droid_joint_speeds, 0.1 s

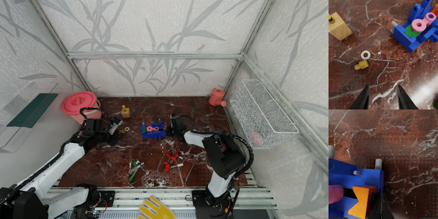R joints 27 104 52 5 -3 24, 392 -93 37, 58 35 -74, 17 -93 -31, 0. L joints -8 69 44 -26 17 21, 308 211 126, 55 -38 -75, -57 -82 0, 36. Camera -53 -57 797, 64 0 -77, 0 -100 0

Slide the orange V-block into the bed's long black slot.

[0.08, 0.03, 0.04, -0.01, 0.07, 0.07, 1.00, 0.00, 0.00, 0.00, 0.00, 0.00, 0.00, 0.61]
